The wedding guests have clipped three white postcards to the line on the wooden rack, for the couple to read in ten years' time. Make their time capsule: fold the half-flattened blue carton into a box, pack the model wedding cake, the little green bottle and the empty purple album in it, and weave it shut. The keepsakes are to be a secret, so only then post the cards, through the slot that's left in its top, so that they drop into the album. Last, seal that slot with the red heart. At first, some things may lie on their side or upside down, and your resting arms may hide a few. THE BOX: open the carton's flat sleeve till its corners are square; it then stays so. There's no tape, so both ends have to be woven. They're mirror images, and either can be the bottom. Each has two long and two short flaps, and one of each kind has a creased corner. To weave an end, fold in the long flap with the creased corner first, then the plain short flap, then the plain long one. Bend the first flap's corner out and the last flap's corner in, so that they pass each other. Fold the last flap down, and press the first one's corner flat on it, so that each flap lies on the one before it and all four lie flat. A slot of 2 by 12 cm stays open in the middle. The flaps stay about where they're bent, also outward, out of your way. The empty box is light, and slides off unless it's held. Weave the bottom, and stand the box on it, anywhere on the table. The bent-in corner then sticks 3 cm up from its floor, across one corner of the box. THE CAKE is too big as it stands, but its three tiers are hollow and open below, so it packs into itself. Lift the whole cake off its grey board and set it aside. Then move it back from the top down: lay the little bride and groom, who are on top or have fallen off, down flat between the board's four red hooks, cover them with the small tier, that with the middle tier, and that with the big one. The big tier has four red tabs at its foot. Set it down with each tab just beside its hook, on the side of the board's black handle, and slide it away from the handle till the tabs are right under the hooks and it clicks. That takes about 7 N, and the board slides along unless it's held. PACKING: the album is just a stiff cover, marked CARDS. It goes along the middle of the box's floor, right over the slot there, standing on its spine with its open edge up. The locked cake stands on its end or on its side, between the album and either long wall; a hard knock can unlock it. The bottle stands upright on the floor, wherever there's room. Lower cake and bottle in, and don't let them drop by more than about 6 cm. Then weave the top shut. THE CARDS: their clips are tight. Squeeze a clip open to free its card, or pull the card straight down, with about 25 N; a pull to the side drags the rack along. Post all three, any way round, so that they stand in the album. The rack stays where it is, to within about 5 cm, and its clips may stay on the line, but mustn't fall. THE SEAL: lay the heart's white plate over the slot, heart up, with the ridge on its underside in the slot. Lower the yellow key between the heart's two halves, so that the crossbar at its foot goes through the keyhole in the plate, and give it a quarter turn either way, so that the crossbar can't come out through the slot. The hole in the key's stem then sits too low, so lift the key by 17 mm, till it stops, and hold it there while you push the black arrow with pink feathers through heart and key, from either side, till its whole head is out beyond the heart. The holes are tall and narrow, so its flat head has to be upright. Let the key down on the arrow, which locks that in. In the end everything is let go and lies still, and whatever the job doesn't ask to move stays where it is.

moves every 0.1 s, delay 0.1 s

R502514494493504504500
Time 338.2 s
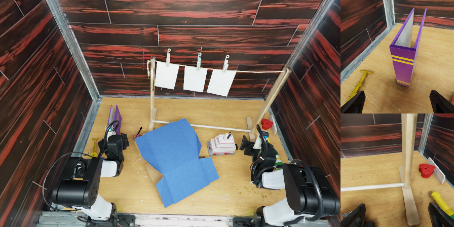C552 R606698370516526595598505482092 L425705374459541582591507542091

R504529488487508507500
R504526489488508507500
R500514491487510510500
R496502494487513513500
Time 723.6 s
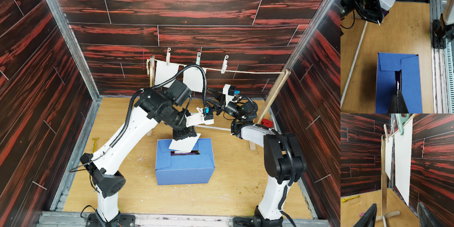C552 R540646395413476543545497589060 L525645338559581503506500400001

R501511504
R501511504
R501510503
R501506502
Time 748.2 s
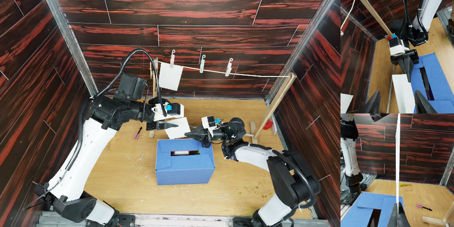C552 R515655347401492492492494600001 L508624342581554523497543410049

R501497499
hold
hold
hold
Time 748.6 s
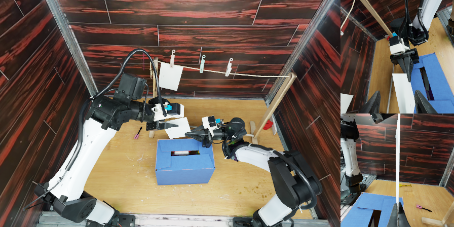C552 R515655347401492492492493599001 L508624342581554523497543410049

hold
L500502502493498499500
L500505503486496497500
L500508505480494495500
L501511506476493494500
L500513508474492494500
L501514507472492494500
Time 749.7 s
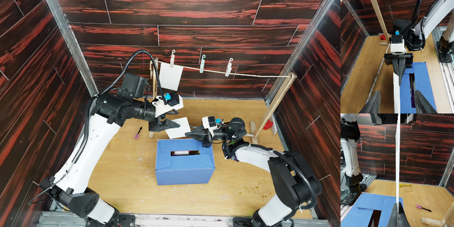C552 R515655347401492492492493599001 L510629344584553515509512401049

L510509506494498499500
L510509506495499499500
L510510506496499500500
L510510507496499500500
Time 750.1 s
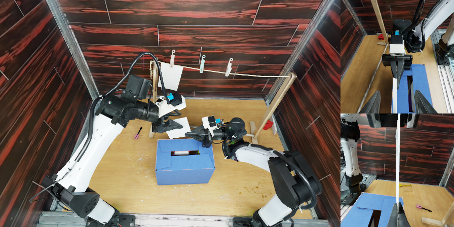C552 R515655347401492492492493599001 L512630344584552513510510401049

L509509507497498501500
L507510508497498501500
L505510509497498501500
L503510509497497502500
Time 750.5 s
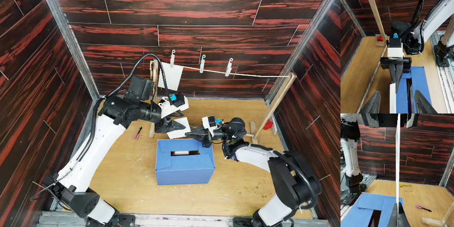C552 R515655347401492492492493599001 L514630343585551512509509401049

L502510508497497502500
L502510508497497502460
L501510508497498502460
L501508508497498502469
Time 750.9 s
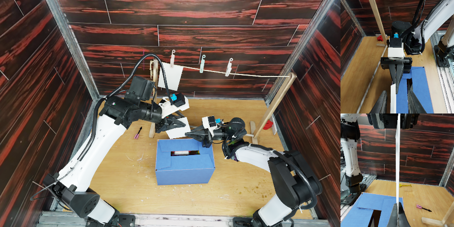C552 R515655346401492491492493599001 L514630344585551513510510401010

L501507505497498502489
L500505502497499501500
L499504501
L499504501
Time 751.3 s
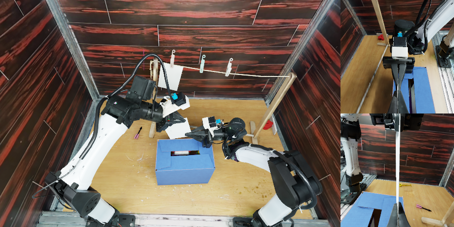C552 R516655346401492491492493599001 L515631345584552513511508401001

L499504501
L499504500
L499504500
L500503500
L500503500
L500503500
L499503500
L499503500
L499503500
L499503499
L500503499
L500503499
L499503500
L499503500
L499503500
R499499501501501501526 L500502499
R499499501501501501526 L500502499
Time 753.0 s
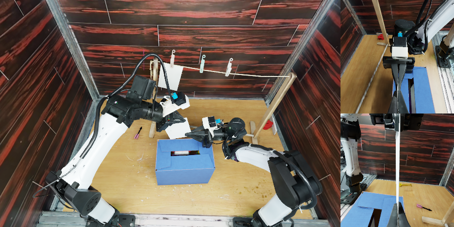C552 R515655347401492492492494600009 L515632345584553513511507401001

R500499500501500501517
R501502499 L501490500504501497500
R501503499 L502485500506501496500
R501504499 L502485500506501496500
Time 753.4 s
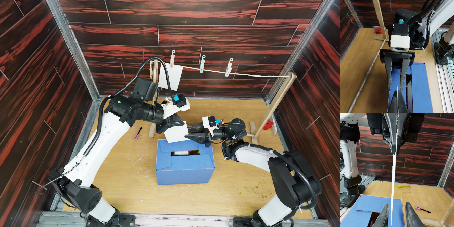C552 R515653347401490493494493600026 L514636345582556511512502401001

R501505499 L502485499505501496500
R501505499 L501487499505501497500
R501504499 L500488498504501497500
R500504499 L500490497503501498500
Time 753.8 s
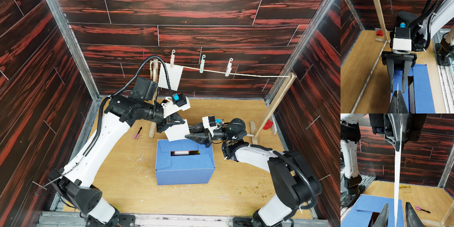C552 R515654346401490492493493599026 L515635346583555513512505401001

R500504500 L500493497
R510502496501497499500 L501496498
R520500493502495500500
R533500496502497500500
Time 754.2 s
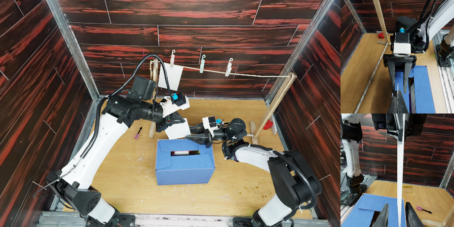C552 R517653346401491490491491599026 L515633345584553513511507401001

R542502498
R533504497
R530506504497503499500 L500506498497499504500
R529508510496507499500 L500512497495498508500
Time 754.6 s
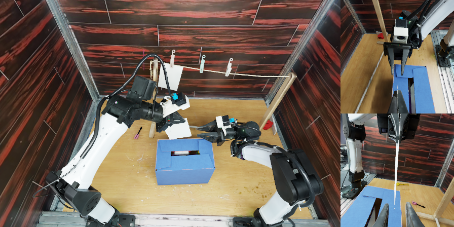C552 R529653348401491491493488599026 L515632345584553513511507401001

R528509515495509499500 L500516496494498510500
R530506523495512501500 L503526497491497515500
R528504528495514502500 L506534497488497520500
R524503529495514503500 L507535497488497521499
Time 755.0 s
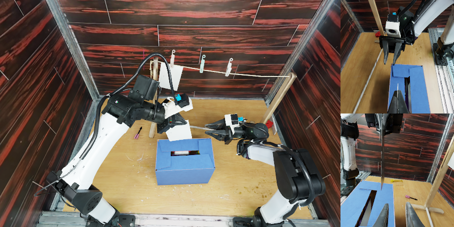C552 R539655354400491502503489599026 L517632342580559510509506401001

R513498537495516506500 L507535494487497522500
R503493544496517509500 L505534491487497524500
R498491549496518510500 L506532490487497523500
R488491548496516511521 L509528496491497518499
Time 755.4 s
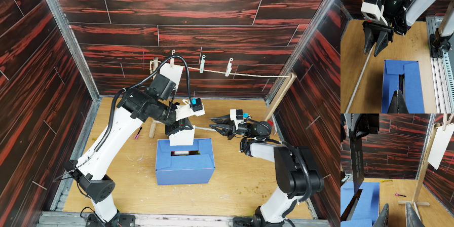C552 R542654365402486516517491598026 L523636339570571504505501400001

R479492545496513511521 L511526502494497513500
R473493545496512511511 L515521508498498508499
R482495534496510509500 L512517509499497506499
R482496534496511509513 L506519507497497506499
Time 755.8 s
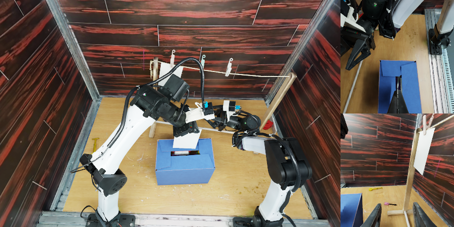C552 R534652376405477523525494597046 L528638338566575502503501400001

R480496535496511509513 L500520505496496506499
R472496540496511510507 L498522503495496507499
R480499531495509508500 L498522504495497507500
R479501529495509507500 L498517503496497506499
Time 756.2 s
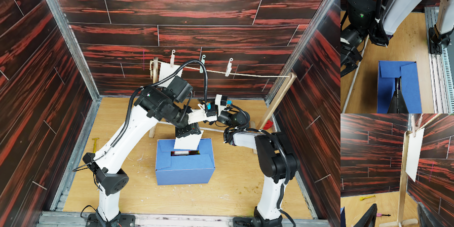C552 R527650385409470529531497595059 L528641337564577501503499400001

R478501529496508507500 L498515504497497505499
R478501527497507507500 L498515504497497505499
R476504523496506506500 L498515504497497505499
R481505521496506505500 L498515504497497505499
